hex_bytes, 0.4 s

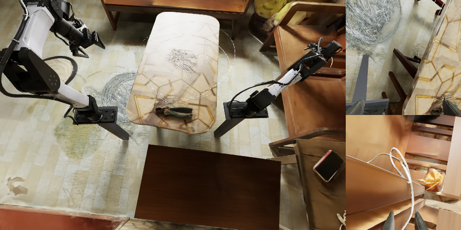R 1009 841 727, 78 41 48, 35 -91 21, 22. L -368 584 532, 32 94 13, 91 -34 25, 91. Camera 785, 0 94 34, 100 0 0

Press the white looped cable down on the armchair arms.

8448155C37FD7F780F9D9800800800800800800009
